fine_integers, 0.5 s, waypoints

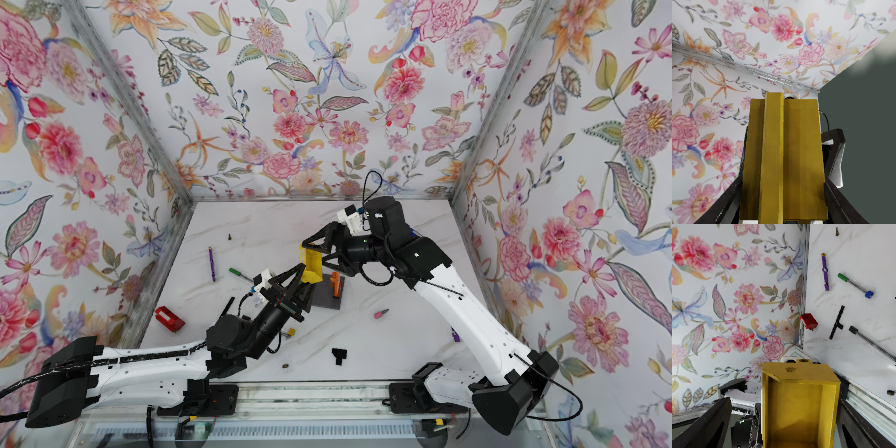R 236 -20 366, 19 90 -40, 2 -41 -91, 76. L 192 3 346, 75 -60 28, 1 43 90, 52. Camera -120 -61 901, 64 0 -77, -1 -100 0
23620,-2025,36648,-19858,1069,-2007,7645,19187,350,34594,10543,7535,4672,5242

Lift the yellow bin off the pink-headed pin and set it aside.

24300,-843,35175,-20054,1295,-1990,7609,19201,357,34609,10562,7539,4677,1154
